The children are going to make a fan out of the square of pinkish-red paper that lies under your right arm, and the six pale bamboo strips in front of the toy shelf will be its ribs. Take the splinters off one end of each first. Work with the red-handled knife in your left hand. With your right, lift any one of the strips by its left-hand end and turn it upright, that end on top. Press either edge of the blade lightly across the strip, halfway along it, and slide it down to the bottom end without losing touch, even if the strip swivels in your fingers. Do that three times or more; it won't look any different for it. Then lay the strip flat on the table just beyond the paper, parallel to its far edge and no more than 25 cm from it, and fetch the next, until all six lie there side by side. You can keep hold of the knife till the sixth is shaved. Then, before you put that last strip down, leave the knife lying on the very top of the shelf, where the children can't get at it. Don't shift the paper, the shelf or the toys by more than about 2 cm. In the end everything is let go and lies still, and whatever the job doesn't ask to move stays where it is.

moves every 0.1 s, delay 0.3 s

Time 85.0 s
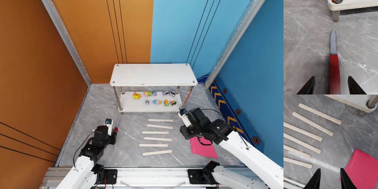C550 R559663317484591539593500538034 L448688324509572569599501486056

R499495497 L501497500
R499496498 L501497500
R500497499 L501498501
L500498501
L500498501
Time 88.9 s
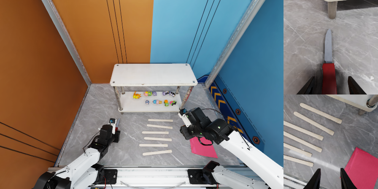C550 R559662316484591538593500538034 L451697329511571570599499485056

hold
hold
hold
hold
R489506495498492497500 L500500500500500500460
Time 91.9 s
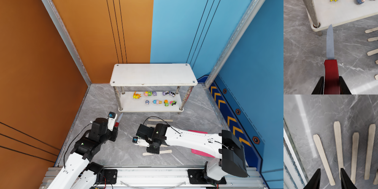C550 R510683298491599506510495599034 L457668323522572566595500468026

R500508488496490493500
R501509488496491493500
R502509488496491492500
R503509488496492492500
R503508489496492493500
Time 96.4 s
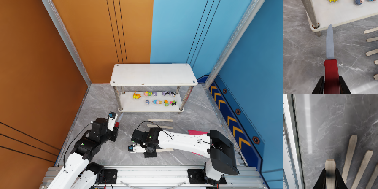C550 R509685296488599505495494600016 L460667323525571565593500464026

R504462526510513525490 L522493506501504500490
R502461526510513526490 L522492506501504500490
R502461527510513527490 L522492507501504500490
R502462528510514527490 L522493507501504500490
R502462528510514527490 L523493506501504500490
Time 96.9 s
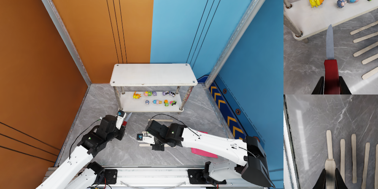C550 R513671304464592518511485598016 L472665324532572561589500453026

R501462528511513528490 L523493506501505500490
R501461528511513528490 L523493506501505500490
R501461529511513529490 L523493506501505500490
R501460529512513530490 L524494505500505500490
R502462529512513530490 L524494505500505500490
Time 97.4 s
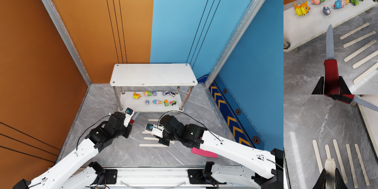C550 R517661312445577534530480593016 L482662326538572558584500445026

R502461529513513530490 L524494505500506500490
R502461529513513531490 L524494505500506500490
R503460529514513531490 L525494504500507500490
R505460529514513532490 L525495504500507500490
R506459529515513532490 L526495503500508500490
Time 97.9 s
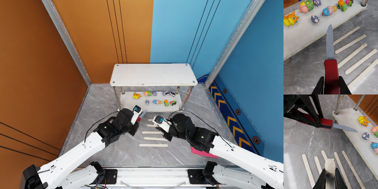C550 R520654321434556550549482585016 L492659328543572555579500439026

R503462522513510526490 L517498502500506500490
R504462520513509525490 L516498501500506500490
R505463519513509525490 L515498501500506501490
R509469520512510524490 L517498501500506501490
R508473515509508519490 L512500500500505501490
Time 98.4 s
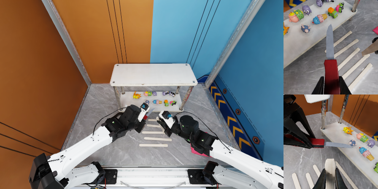C550 R521650328430534562562488577016 L501657330547571552574500433026

R507473514509507517490 L508502499499504501490
R508474513509507516490 L507501499499504501490
R509479513509508516490 L509500500499504501490
R510482512508508515490 L510501499499504501490
R511480512508508516490 L509502499499504501490
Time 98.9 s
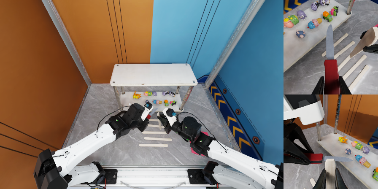C550 R522646332429519568568493573016 L506655331549571550571500430026

R511478512509508516490 L508503499499504501490
R510478509508507514490 L505504499499503501490
R509479506507505511490 L503503498
R509479504506505509490 L502503498
R509481504505504508490 L501503499
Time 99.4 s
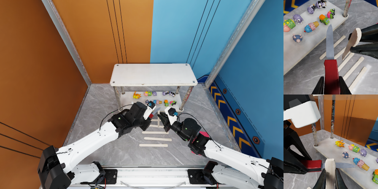C550 R523647335431511572572497569016 L509655332551571549569500427026

R509483503505504508490 L501503499
R508484502504503507490 L501503499
R505486501504502506490 L501503499
R503488500503501504490
R501494500502501502490
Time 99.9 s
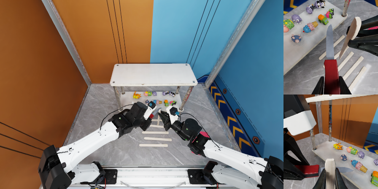C550 R524645336433506574574499567016 L510655331551571548568500427026

hold
hold
R499503500
R499502499
R499503499
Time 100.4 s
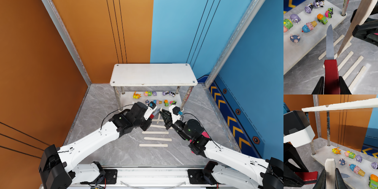C550 R525641337434501575575500566016 L510655331552571547568500426026

R499503500
R500502500
R500502500
R499502500
R499502500
R500502500 L504500495500502500490
R500502501 L508499491500503500490
L511499487500505500490
L512499486500505500490
L508515491500503501490
L505530493
L506543492499503500490
R499497499 L504540492498503500490
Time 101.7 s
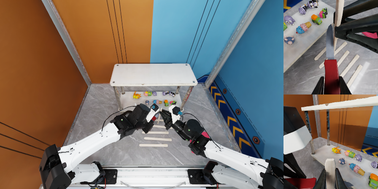C550 R525642337434502575575500566016 L513655328553571546565501424026

R499493499502499502490 L505543491497504500490
R499492499503499502490 L506542491498504499490
R499493499502499502490 L507547490499504499490
R499494499 L505538490499504500490
R499495500 L506537491499504499490
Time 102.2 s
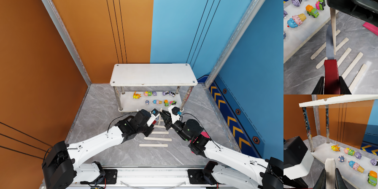C550 R526643337435504576576500565016 L514669327554571545563501423026

R500496500 L506537492500503498490
R500498500 L506545491500503498490
L504537491500503499490
L495510504500499498490
L487482518502494497490
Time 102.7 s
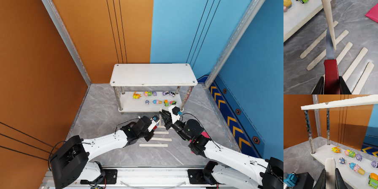C550 R525642337434502575575500566016 L516685324554573542561501421026

R500502500 L486477519502493497490
R500500500500500500490 L488465516502495497490
R500498500501500500490 L491458509502497499490
R500495500502500501490 L490454505
R500495500 L490465502
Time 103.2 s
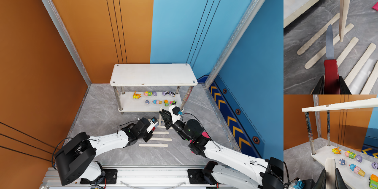C550 R525641337434501575575500566016 L514685327554572544563500423026

R500493500502500502490 L488469500
R500492500503500502490 L487471497497499503490
R500491500503500502490 L488464496497499503490
R500492500503500502490 L490468497
R500492500503500502490 L491467495
